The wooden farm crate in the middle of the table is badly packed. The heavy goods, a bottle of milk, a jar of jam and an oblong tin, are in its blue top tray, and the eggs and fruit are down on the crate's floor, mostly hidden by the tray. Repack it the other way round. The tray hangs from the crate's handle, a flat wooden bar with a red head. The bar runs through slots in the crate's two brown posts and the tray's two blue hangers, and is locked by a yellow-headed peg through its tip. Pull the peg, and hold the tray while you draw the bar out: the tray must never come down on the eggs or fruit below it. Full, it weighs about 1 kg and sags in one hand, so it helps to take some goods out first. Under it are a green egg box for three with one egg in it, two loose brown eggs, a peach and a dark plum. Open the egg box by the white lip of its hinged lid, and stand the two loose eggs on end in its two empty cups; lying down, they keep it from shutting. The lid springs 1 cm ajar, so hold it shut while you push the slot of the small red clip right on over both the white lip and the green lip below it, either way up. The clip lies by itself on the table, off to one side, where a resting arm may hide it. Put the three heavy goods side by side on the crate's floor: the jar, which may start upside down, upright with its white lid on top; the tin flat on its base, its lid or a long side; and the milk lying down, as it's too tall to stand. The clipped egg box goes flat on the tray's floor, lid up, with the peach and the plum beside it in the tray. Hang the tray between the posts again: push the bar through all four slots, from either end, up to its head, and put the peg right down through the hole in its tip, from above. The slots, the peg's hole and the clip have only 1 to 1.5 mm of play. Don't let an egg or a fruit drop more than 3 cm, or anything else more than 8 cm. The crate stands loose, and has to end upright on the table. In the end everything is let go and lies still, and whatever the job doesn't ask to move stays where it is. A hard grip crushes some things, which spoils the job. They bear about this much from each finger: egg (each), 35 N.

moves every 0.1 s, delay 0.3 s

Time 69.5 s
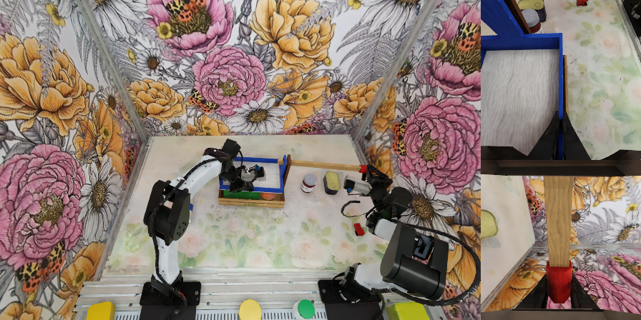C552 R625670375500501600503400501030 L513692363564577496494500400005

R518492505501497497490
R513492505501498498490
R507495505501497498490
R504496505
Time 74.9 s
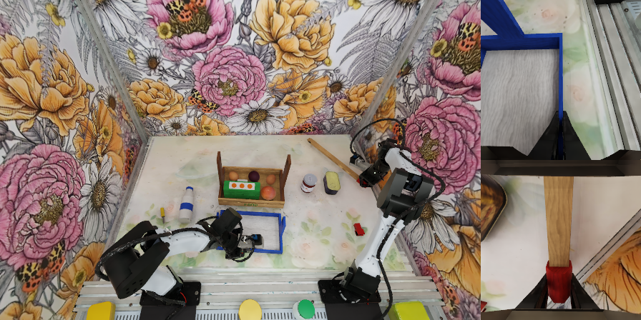C552 R642714384500599510581494558030 L511719312565576496494499400005

R490518487493499503490
R489516486493499503490
R489515485493499504490
R489515485493499504490
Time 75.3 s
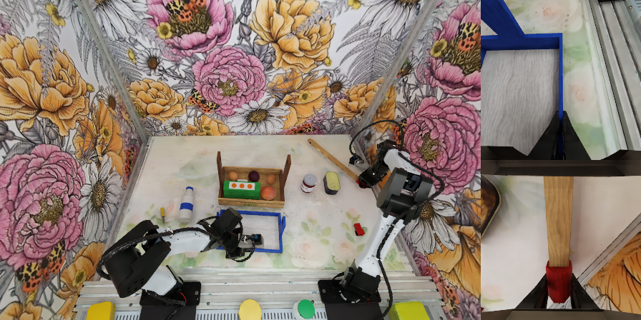C552 R642715385501599511581493558030 L511719312564576496495500400005

R489514485493499503490
R489514485493499503490
R490512487493499503490
R494506492495499502490
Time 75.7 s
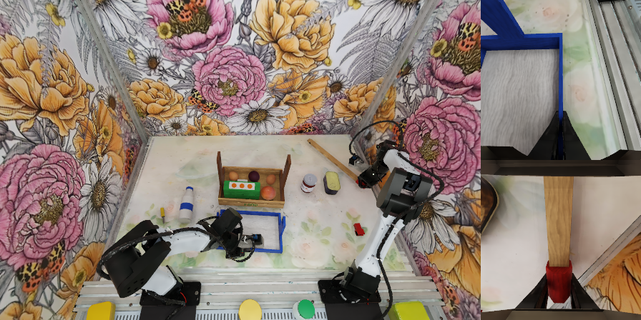C552 R642716385501599510581494558030 L511719312564576496495500400005

R497503494497500502490
R499500496
R500500498
R500500498
